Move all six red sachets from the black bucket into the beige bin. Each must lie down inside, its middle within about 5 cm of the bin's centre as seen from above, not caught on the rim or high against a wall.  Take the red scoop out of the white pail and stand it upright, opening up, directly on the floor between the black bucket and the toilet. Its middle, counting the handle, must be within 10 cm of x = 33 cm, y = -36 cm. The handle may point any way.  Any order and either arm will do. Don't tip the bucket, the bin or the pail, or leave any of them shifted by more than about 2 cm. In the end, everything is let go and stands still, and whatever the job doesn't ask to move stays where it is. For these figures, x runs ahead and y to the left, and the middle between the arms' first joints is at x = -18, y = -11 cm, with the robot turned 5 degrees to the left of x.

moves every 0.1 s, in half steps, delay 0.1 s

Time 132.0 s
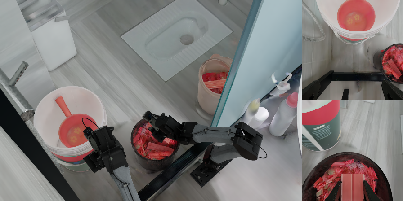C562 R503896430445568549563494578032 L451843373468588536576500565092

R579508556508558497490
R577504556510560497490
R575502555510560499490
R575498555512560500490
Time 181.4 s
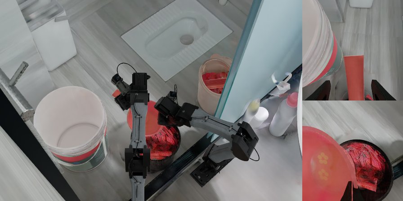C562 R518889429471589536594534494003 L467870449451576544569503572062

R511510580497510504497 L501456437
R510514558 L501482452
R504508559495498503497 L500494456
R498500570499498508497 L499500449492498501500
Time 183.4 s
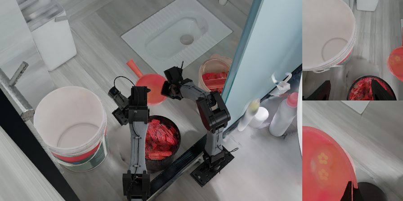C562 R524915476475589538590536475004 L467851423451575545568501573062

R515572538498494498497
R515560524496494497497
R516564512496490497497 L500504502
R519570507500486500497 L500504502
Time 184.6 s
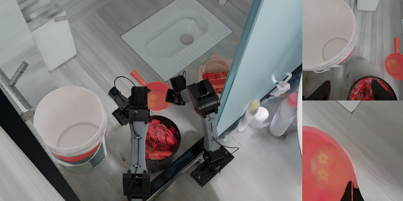C562 R531945483475588540593534484003 L467851423451575545568501573062

R519560479492488499497
R520558475492488499497
R518550474492490499497
R516544474492490501497
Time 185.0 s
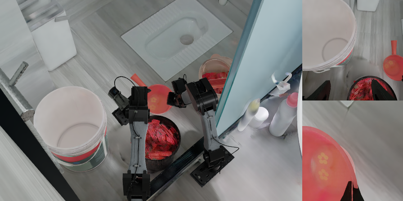C562 R532952483474588540594533487003 L467851423451575545568501573062

R514540476492492501497
R514538476492492501497
R514538476492492501497
R516538476492492501497
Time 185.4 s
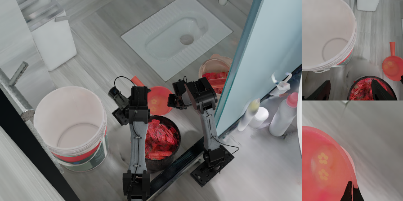C562 R533955483474588540594533489003 L467851423451575545568501573062

R516534476492492501497
R514530476490494501497
R509524477492494501497
R509520479492494501497
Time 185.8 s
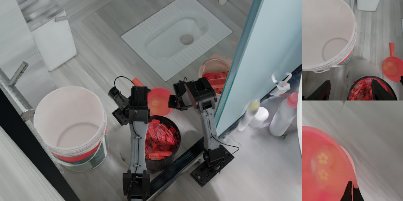C562 R534957483474588539594532490003 L467851424451575545568501573062

R509520479492494501497
R509520479492494501497
R507518481492496501497
R504512486494496501497
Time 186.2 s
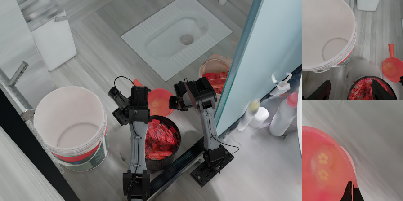C562 R535958481473589537594532490003 L467851424451575545568501573062

R501506492
R501504496
R501502496
hold
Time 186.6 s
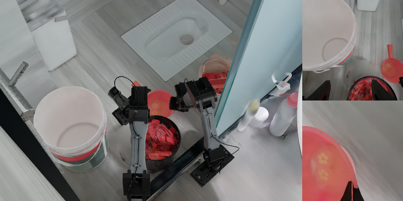C562 R535959480472589535594533491003 L467851424451575545568501573062

hold
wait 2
R502500500500502498537
R502500500500502500537
R502500500500502500522
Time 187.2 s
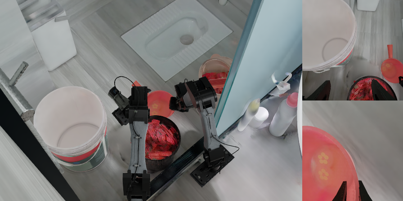C562 R535959480472589535594533491028 L467851424451575545568501573062

hold
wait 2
R507478491
R515456482
R514430484
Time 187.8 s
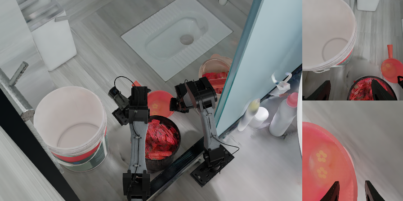C562 R536960477473591532594532490040 L467851424451575545568501573062

R507404507512500504500
R497382522514498504500
R494374525510498501500
R489364535512498502500
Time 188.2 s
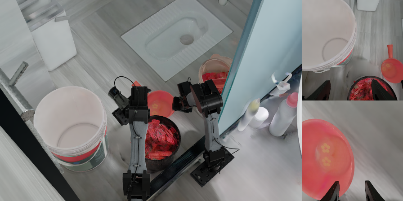C562 R539948473474592530595530488040 L467851424451575545568501573062

R482352554518498505500
R480384558521498505500
R483422548519498507500
R488458529512498504500
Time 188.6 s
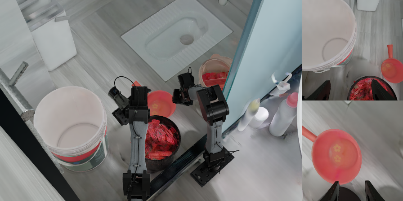C562 R538933476474591531594531488040 L467851424451575545568501573062

R491468521510498503500
R490468525512498504500
R490468525512498502500
R490468525512498502500
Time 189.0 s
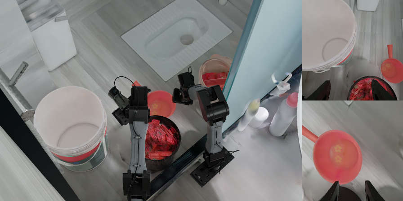C562 R538932476474591531594531488040 L467851424451575545568501573062

R493472521510498501500
R494484513506498501500
R497494504
R498500500
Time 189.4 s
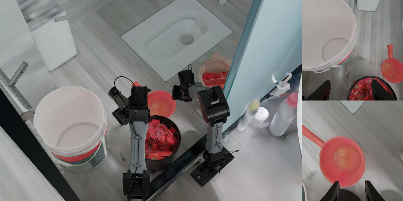C562 R537928479473589535594533490040 L467851424451575545568501573062

hold
hold
hold
hold
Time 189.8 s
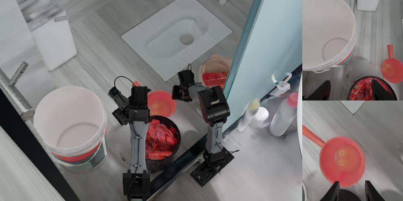C562 R537928479473589535594533491040 L467851424451575545568501573062

hold
hold
hold
hold
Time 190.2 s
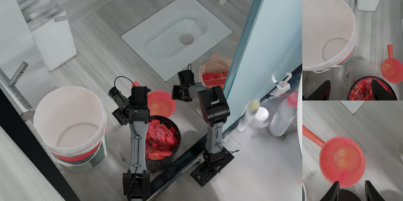C562 R537928479473589535594533491040 L467851424451575545568501573062

hold
hold
hold
hold
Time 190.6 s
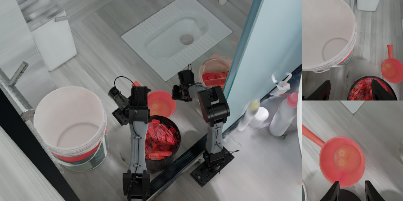C562 R537928479473589535594533491040 L467851424451575545568501573062

done
